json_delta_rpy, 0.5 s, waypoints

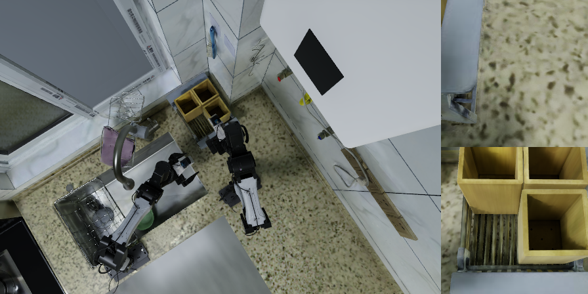R 230 -344 323, 66 1 -75, 2 -100 0, 94. L 202 -177 148, 1 -81 -58, -100 -2 1, 94. Camera 64 -240 1510, 9 -6 -99, -54 -84 0

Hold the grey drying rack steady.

{"done": true}
